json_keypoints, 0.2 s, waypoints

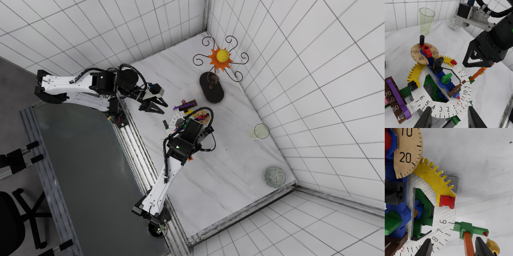R 328 -81 211, 23 11 -97, 9 -99 -9, 47. L 274 98 290, 54 -71 -45, -66 -69 31, 38. Camera 297 -149 976, 8 16 -98, 89 -45 0
{"right": {"points": [300.2, -93.4, 326.8, 324.8, -47.5, 213.7, 330.9, -113.6, 207.8]}, "left": {"points": [209.4, 183.5, 344.3, 254.4, 77.7, 299.3, 292.9, 117.8, 281.3]}}

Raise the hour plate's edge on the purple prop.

{"right": {"points": [303.7, -74.5, 319.3, 328.8, -43.1, 201.3, 325.9, -110.1, 202.0]}, "left": {"points": [223.7, 216.4, 344.5, 254.6, 107.4, 295.5, 295.4, 144.0, 274.8]}}
